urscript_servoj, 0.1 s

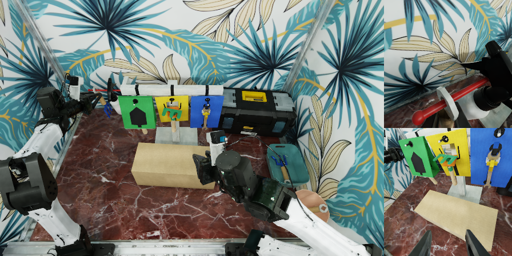R joints 55 51 63 -38 22 24, 221 -106 342, 77 47 -42, 41 -88 -23, 44. L joints 15 104 83 8 48 2, 535 316 300, 82 -54 -18, -53 -84 14, 20. Camera -108 -64 896, 62 -2 -78, 0 -100 2
servoj([0.9581, 0.8860, 1.1063, -0.6706, 0.3775, 0.4191]) # right
rq_move(138) # right
servoj([0.2666, 1.8150, 1.4444, 0.1340, 0.8296, 0.0413]) # left
rq_move(201) # left

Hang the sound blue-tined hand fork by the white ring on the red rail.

rq_move(136) # right
servoj([0.2517, 1.8058, 1.4393, 0.1298, 0.8228, 0.0331]) # left
rq_move(255) # left
